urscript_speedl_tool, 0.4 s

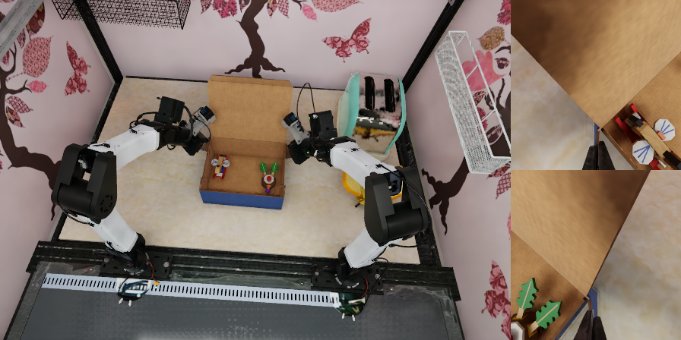R 131 814 555, -43 75 50, 77 1 64, 2. L -154 816 579, 49 77 41, 65 -1 -76, 2. Camera 915, 2 87 50, 100 -2 0

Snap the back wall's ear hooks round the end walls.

speedl(in_tool([0.001, -0.003, 0.003, 0.06, 0.01, -0.01]), a=5) # right
rq_move(225) # right
speedl(in_tool([-0.004, 0.004, 0.000, -0.03, -0.02, -0.05]), a=5) # left
rq_move(225) # left
